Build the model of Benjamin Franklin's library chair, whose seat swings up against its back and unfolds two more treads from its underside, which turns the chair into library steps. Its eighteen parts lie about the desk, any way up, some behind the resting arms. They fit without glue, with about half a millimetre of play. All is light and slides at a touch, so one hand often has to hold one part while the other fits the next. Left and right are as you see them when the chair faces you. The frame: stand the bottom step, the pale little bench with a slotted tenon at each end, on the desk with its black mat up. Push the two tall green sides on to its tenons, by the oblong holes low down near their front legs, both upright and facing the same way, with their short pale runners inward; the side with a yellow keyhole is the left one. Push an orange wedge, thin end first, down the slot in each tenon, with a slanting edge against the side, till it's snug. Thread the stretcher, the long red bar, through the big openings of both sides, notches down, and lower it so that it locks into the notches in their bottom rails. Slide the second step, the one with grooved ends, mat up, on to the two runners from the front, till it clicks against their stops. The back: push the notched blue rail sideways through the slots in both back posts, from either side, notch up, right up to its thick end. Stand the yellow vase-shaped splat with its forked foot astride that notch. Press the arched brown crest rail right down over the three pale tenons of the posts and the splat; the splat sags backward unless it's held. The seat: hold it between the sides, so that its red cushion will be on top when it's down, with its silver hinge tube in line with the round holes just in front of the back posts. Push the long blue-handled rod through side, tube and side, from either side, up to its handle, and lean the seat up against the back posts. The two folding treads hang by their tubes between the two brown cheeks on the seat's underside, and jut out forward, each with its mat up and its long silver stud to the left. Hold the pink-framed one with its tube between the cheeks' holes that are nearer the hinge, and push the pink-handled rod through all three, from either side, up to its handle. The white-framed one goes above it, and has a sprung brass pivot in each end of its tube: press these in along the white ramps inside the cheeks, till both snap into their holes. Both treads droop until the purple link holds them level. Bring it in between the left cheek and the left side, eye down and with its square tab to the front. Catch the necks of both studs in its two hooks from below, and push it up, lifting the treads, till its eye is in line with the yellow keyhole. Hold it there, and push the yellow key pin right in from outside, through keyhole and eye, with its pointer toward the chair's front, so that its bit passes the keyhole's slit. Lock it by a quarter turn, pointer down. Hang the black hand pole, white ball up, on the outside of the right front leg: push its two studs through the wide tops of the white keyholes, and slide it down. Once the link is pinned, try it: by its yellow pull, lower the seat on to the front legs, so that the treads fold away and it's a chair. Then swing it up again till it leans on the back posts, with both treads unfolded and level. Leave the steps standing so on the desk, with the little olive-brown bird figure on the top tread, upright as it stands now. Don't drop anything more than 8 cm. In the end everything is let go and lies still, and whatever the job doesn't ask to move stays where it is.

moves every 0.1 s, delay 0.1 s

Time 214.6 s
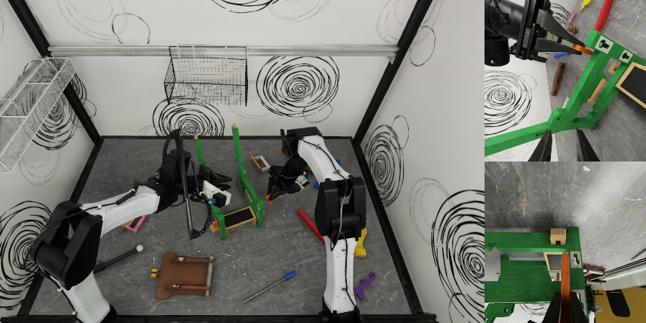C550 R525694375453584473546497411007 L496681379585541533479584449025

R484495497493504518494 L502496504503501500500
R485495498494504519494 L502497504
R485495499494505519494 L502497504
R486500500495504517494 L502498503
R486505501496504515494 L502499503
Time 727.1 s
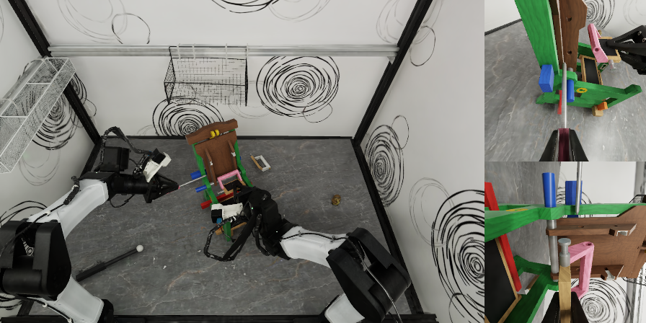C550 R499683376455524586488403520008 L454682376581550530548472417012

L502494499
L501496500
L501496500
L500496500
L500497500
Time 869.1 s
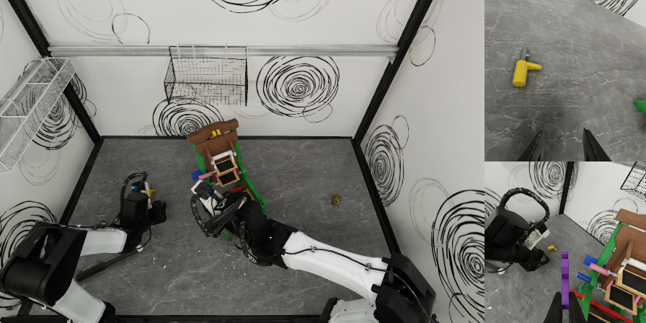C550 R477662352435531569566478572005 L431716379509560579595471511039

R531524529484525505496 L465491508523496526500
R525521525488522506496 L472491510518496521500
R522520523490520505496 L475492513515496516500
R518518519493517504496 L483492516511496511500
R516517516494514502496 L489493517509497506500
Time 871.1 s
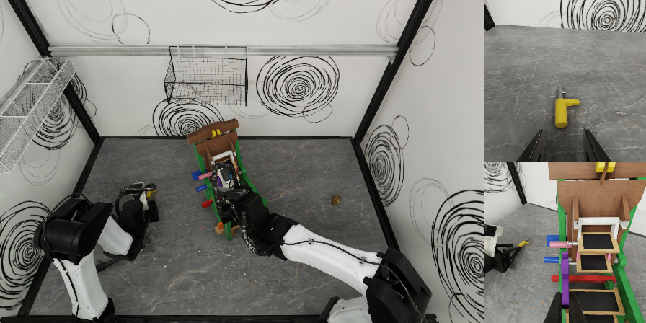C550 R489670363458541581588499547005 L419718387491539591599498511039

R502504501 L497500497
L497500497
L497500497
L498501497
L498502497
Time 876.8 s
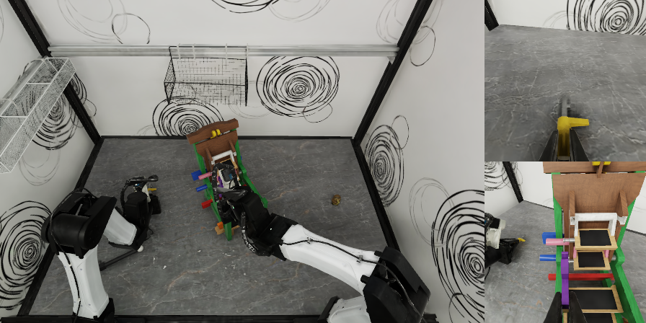C550 R490671363459542581589498546005 L418717394488540591599498514013

L533483455497532501490
L542489456497538502490
L548489460499542501490
L552486463501543500490
L553484463503544499490
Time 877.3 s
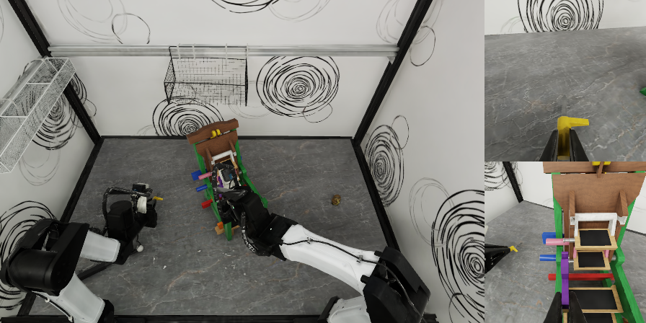C550 R490671363459542581589498546005 L429710379522542588597497477013

L553482462504544498490
L551480462506544498490
L547480467507542497490
L544478473508539496490
L539475483509535495490
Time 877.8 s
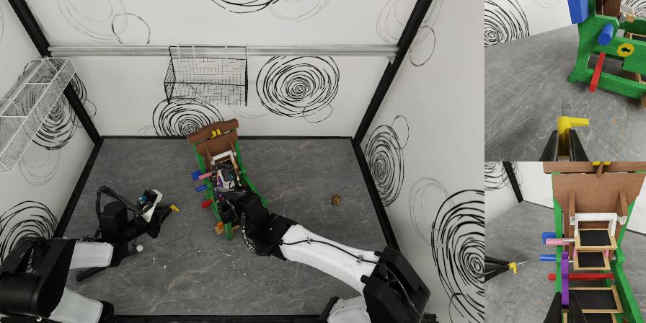C550 R490671363459542581589498546005 L446704368563537568575495434013

L536474489510531495490
L534482494508524496490
L533490497505517497490
L529494499503511498490
L523493503504507499490
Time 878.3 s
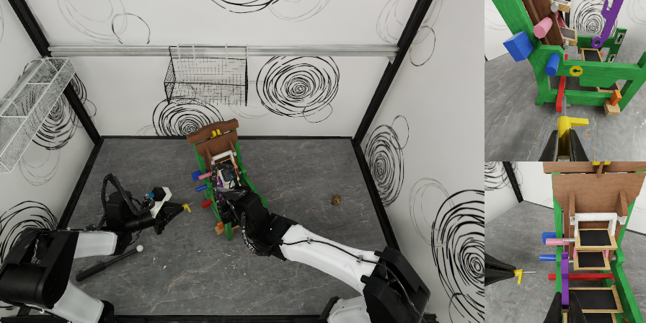C550 R490671363459542581589498546005 L458698366582530549552496415013

L514491504505504499490
L508492504505502499490
L505493502504501499490
L504493502503501499490
L504494501503501499490
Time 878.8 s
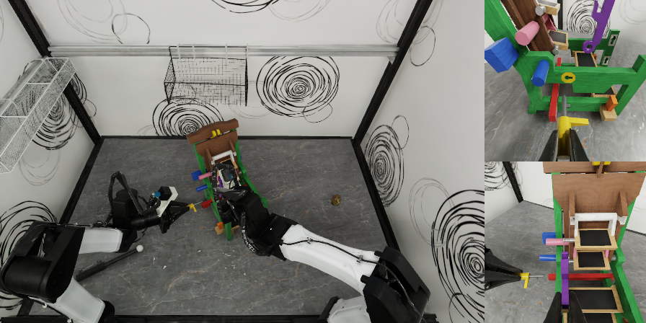C550 R490671363459542581589498546005 L461698367584529546549498413013

L504494501503501499490
L504494501
L504494501
L504494501
L504495501
L503496501
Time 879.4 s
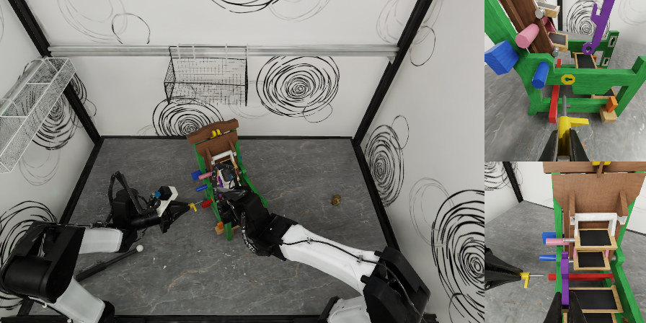C550 R490671363459542581589498546005 L462697367584528546549498413013

L503496501
L503496501
L503496501
L503496500
L502496501
L501497501
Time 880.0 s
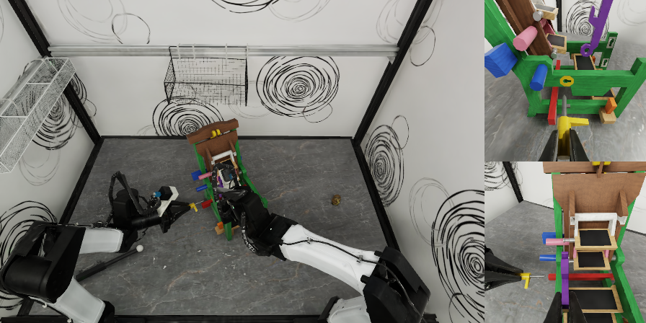C550 R490671363459542581589498546005 L462697367584527546548499412013

L500497501
L500497501
L500498501
L500498501
L500497501
L500498501
L500498501
L500498501
R498502502 L500498501
R497504504 L500498501
R497504505 L500498501
R497504505 L500498501
R497502505501499501496
R497502505
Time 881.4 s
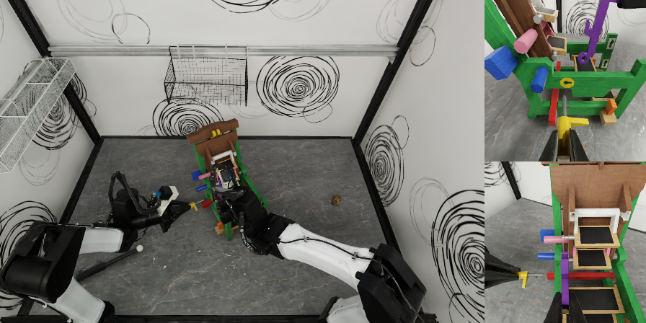C550 R489673365460543581589498545005 L462696367585527546548499412013

R497504505
R496506505
R495505504500498501496
R495506503499498501496
R496506502499497500496
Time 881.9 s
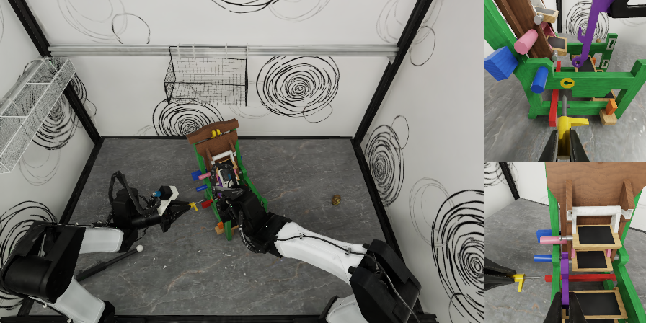C550 R489676367461543581590498544005 L462696367585527546548499412013

R496506502
R496505502
R496506502498498499496
R495507503498498499496
R495506503498498499496
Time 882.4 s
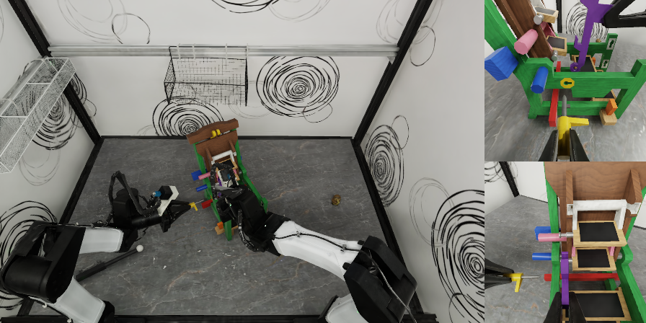C550 R489678368460545580589498545005 L462696367585527546548499412013

R494504504497498499496
R494502505497498499496
R493500505498498500496
R494501504497498499496
R494503503496498499496
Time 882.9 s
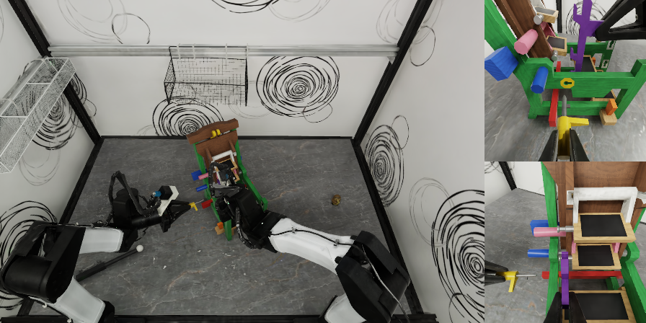C550 R488682369461548579589498545005 L462696367585527546548499412013

R494503503496498498496
R495502502496499499496
R495503502495499498496
R495504503494499497496
R495503504493499497496
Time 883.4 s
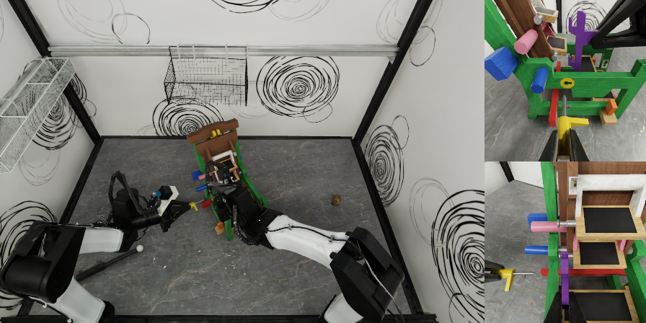C550 R487685370463553576589497546005 L462696367585527546548499412013

R495501504493499498496
R495499504494499499496
R494497505495499500496
R493496506495499500496
R494496505496499500496
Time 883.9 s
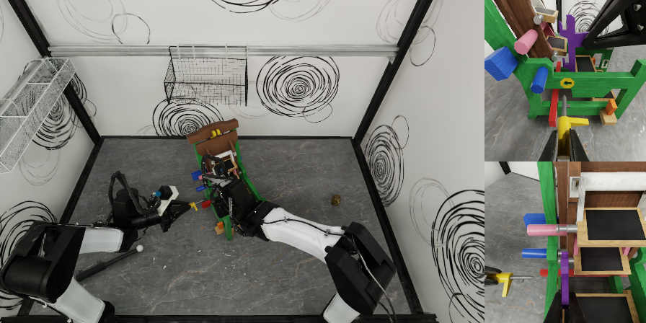C550 R486685372464557574589497546005 L462696367585527546548499412013

R495497502497499500496
R497498499
R497499499
R496498499
R496497500
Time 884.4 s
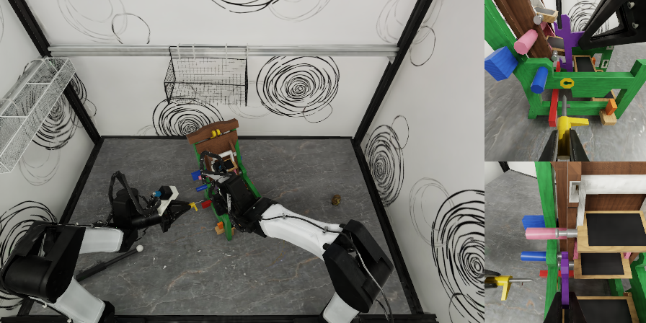C550 R486685373465559573589497546005 L462696367585527546548499412013

R496497500
R496497500
R496497500
R496497500
R497497500
R498498500
hold
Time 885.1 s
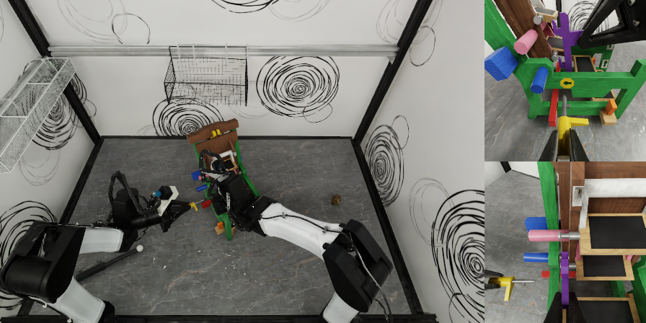C550 R485684373464559572589498546005 L462696367585527546548499412013

hold
hold
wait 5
R501502500497500499496
R501504500495500497496
R501504501494500496496
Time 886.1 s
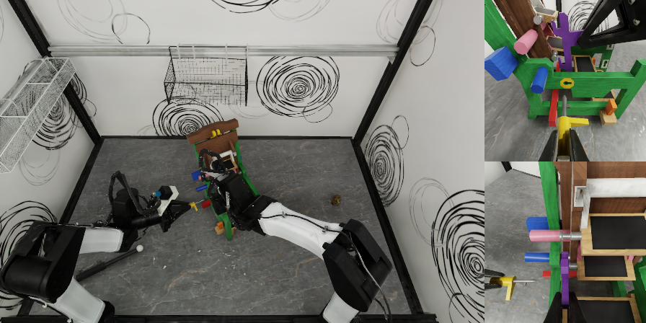C550 R485684373464561571588498547005 L462696367585527546548499412013

R501504500494500496496
R502505499493500496496
R502504499493500496496
R502504500493500496496
R502505500494500496496
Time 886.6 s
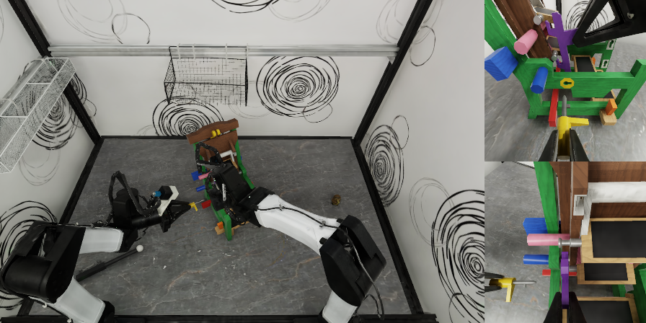C550 R484683375466566567588498547005 L462696367585527546548499412013

R501506499494500496496
R501505499493500496496
R501505500493500496496
R501504500493500496496
R501504500494500496496
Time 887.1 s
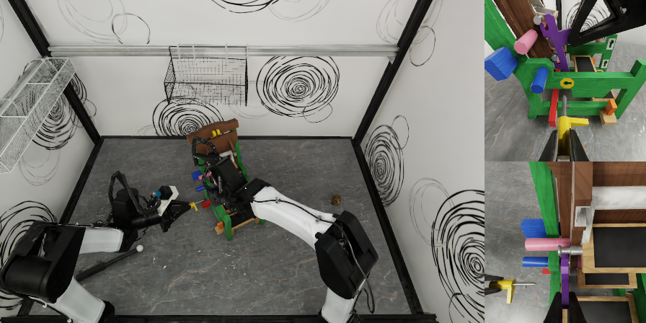C550 R483683376469571563589498547005 L462696367585527546548499412013

R500503501495500497496
R501502501496500498496
R501503500497500498496
R501503499
R501503499
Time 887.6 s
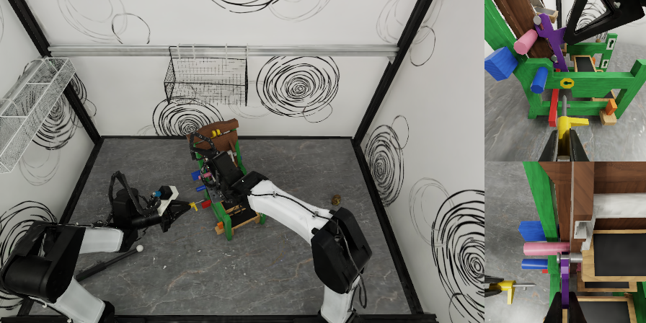C550 R483683377470575559589498547005 L462696367585527546548499412013

R501503499
R501503499
R501502499
R501502499
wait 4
R501500500 L502500500
L503500501
R501498500 L503500502
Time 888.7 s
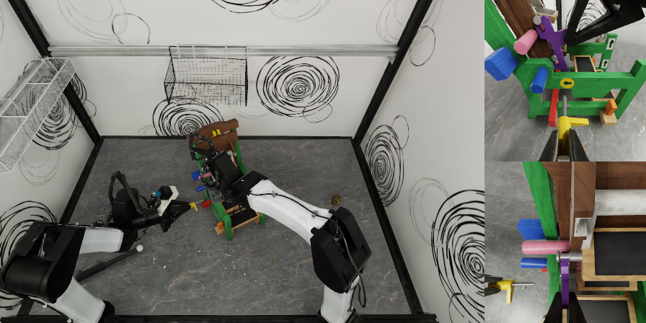C550 R483683377471576559588498547005 L463696367585527546548499412013

R500497501 L503500503
R500496502 L503501504
R500496502 L503502504
R500497502 L503503504
R500497501 L503504504
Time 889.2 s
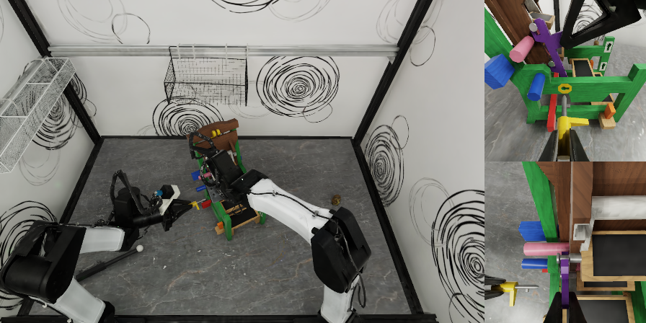C550 R483682377471575559589498546005 L464695368585526545547500411013

R500497501 L503505505
R500497501 L502506505
R500496501 L502506506
R500496501 L502508506
R501496500 L502508506498498501490
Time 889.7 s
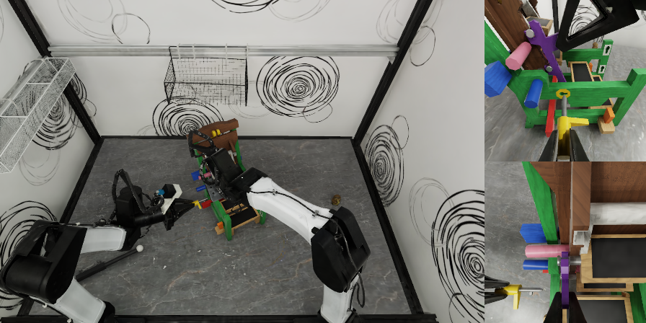C550 R483681377471576559589498546005 L466694368586525545546501411013

R501497500 L502508506
R502497499 L501508505
R502496498 L500508504
R502495498 L499509504498498501490
R502494498 L498509504498498501490
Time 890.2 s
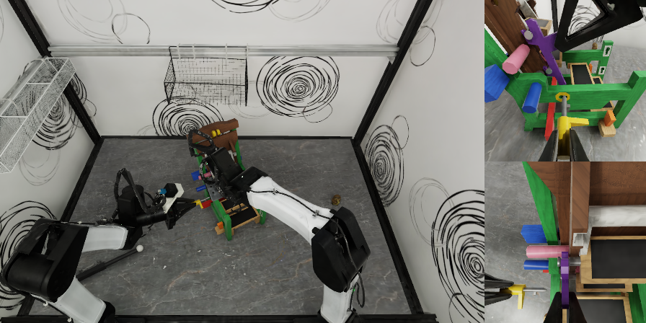C550 R483681377471576558589498546005 L467694368586525544545501411013

R502493498 L498509504498498501490
R501493499 L499508504498498501490
R501494499 L499508503
R501494499 L499508503
R501495499 L498508503498498501490
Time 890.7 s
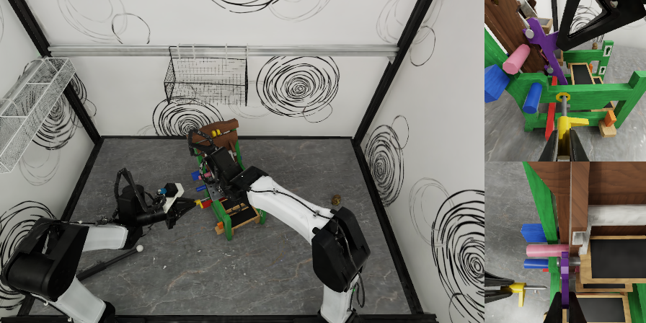C550 R483680377471576558589498546005 L467694369586525544545501411013

R501495499 L498508503498498501490
R501495499 L498508503498498501490
R501495499 L499508503498498501490
R501495499 L499508503498498501490
R501495499 L499508503
R501495499 L498506503
R501495499 L498506503
R501495499 L499505503
R501495499 L499505503
R501495499 L499506503
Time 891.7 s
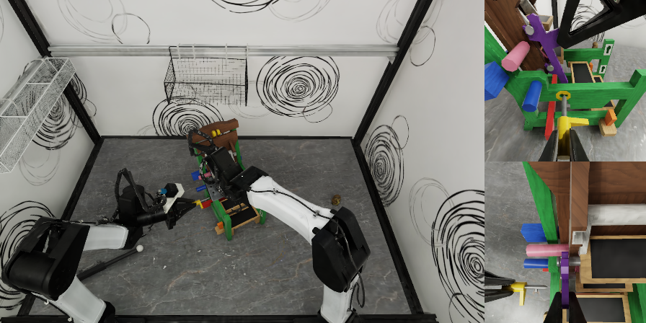C550 R483680377472576558589498546005 L467695369586526544546500411013

R500496499 L498506503
R500497500 L499506503
L499505503
L499505503
L498505503
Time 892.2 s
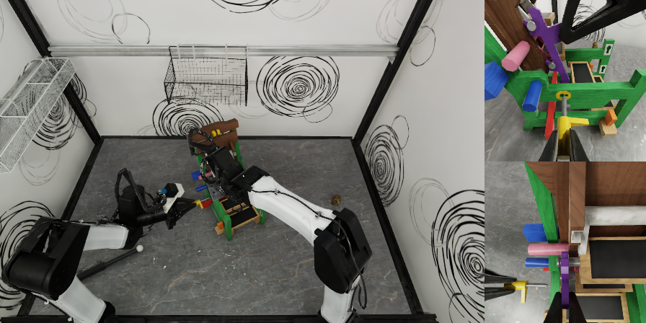C550 R484679377471576558589498546005 L467695369586526544546500411013

L498505503
L499505503
L499505502
L499505502
L498505503
R499500501501500501496 L498506503
R499499501 L499507504499497501490
L499507504499497501490
R499499501502501501496 L499508504498497501490
R499499501 L499508504498497501490
R498499501 L499508504498497501490
R498500501 L500508504498497501490
R498500501 L500508504498497501490
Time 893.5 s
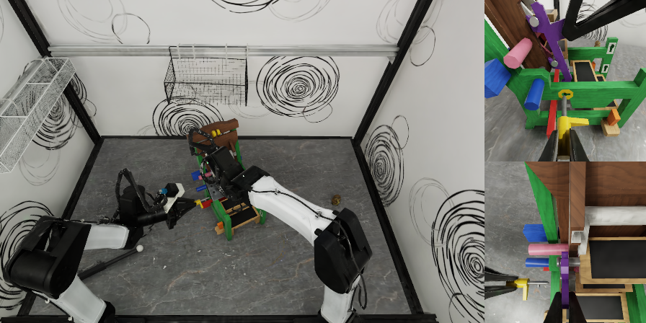C550 R484679377471576558589498546005 L467696369585526545547500412013

R498500501 L500507503498498501490
R498500501 L499506503
R498500501 L499506503
R499500501 L499506503
L499507502
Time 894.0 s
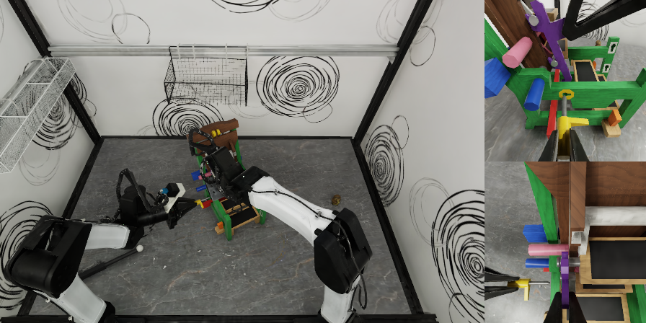C550 R483679377471575559589498546005 L467696370585527546547500412013

R501498502 L499506502
R501498502 L499507502
R501498501 L499507502
R500498501 L499507502
R500498501 L499506502
R501498501 L499506502
R501498502 L499505502
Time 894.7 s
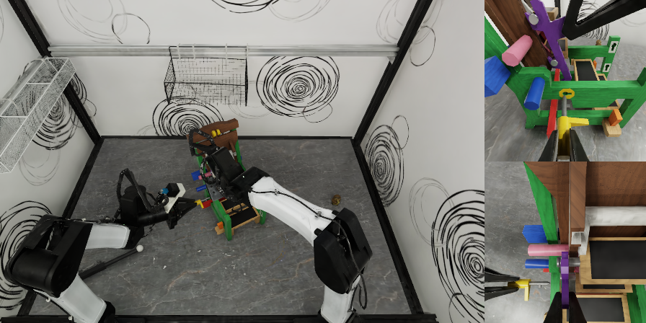C550 R483679377471575559589498546005 L467696370585527546548500412013

R501498502 L499504502
R501498501 L499504502
R500498501 L499504501
R500498501 L499504501
R501498501 L499504501
R501498501 L499504501
R501498501 L499504501
R501498501 L499504501
R501498501 L500503501
R501498501
R500499501
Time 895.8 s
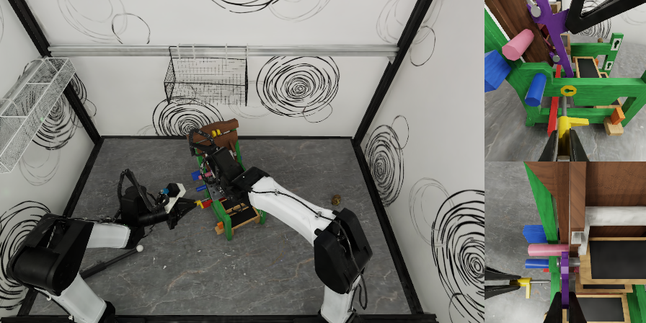C550 R483679377471575559589498546005 L467698370584528546548499413013

R501499502
R501499502
R501499502 L501498499
L501497499501501499490
R500498501 L502496498501502498490
R500498501 L502495498502502498490
L502496497501502498490
R500498501 L502498497
R500498502 L502499496
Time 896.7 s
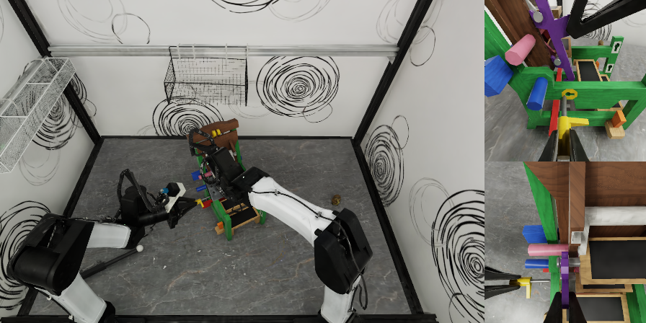C550 R484679377471575559589498546005 L467696371584526547549500413013

R500498501 L501500496
L501500496
L501500496
L501500496
L502500495
L502500495
L501500496
